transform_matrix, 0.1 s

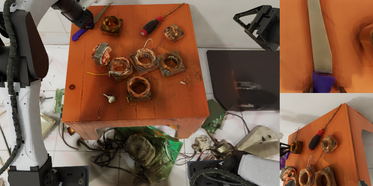R 373 -291 201, 73 43 -53, -4 -75 -66, 68. L 544 171 16, 24 -25 -94, -68 -74 2, 30. Camera 23 8 615, 37 -3 -93, -4 -100 2
right matrix: 0.687 -0.040 0.726 0.373 -0.502 -0.748 0.434 -0.291 0.526 -0.662 -0.534 0.201; gripper: 0.068
left matrix: 0.694 -0.677 0.245 0.544 -0.629 -0.736 -0.251 0.171 0.350 0.020 -0.937 0.016; gripper: 0.030

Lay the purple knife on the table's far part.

right matrix: 0.687 -0.039 0.726 0.373 -0.502 -0.748 0.434 -0.291 0.526 -0.662 -0.533 0.201
left matrix: 0.677 -0.684 0.273 0.553 -0.624 -0.729 -0.280 0.167 0.391 0.019 -0.920 0.014; gripper: 0.050
